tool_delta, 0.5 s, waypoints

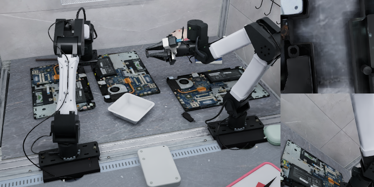R 31 631 1144, -99 4 -13, -12 -70 71, 20. L -247 847 1389, -9 91 39, 98 1 22, 43. Camera 880, 0 58 81, 100 0 0

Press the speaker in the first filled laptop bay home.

R535518491494510478494 L490499510500497500501
